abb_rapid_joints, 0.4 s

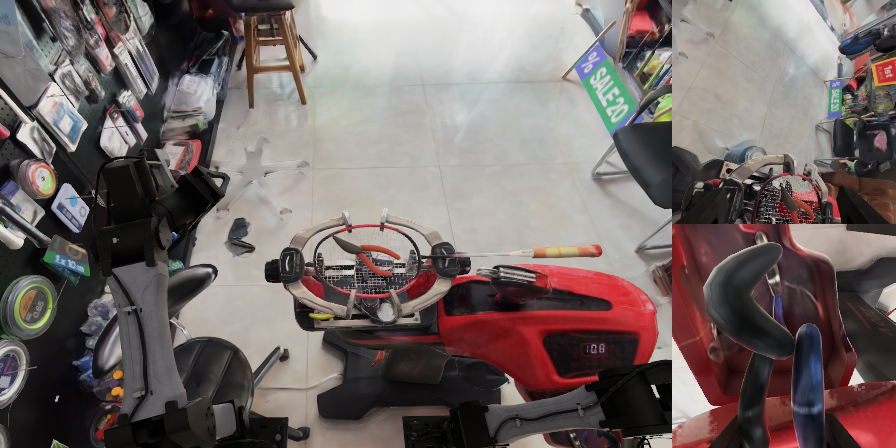R joints -86 131 81 -43 -9 97, 58 -607 866, 17 7 -98, 5 100 8, 46. L joints 14 80 98 -55 31 -35, 374 240 1322, 80 -32 -51, 18 -68 71, 69. Camera -90 4 1902, 55 1 -83, -1 -100 -2
T_ROB_R: MoveAbsJ [-86.5,130.6,80.7,-42.9,-9.5,96.6], vmax, fine, tool0;
T_ROB_R: g_MoveTo 45.9;
T_ROB_L: MoveAbsJ [14.2,79.5,98.4,-54.5,31.1,-35.3], vmax, fine, tool0;
T_ROB_L: g_MoveTo 69.0;

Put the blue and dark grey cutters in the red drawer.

T_ROB_R: MoveAbsJ [-88.9,139.9,86.2,-35.1,-0.3,104.5], vmax, fine, tool0;
T_ROB_R: g_MoveTo 1.0;
T_ROB_L: MoveAbsJ [14.2,79.5,98.3,-54.4,31.1,-35.2], vmax, fine, tool0;
T_ROB_L: g_MoveTo 69.3;
